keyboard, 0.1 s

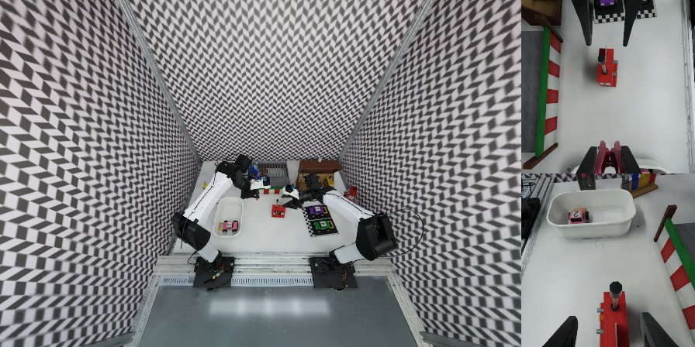R 122 720 390, -85 53 4, 5 1 100, 49. L -23 637 382, 53 85 2, 1 2 -100, 18. Camera 896, -1 77 63, 100 1 0

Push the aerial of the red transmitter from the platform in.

R> a3 w1 L> x6
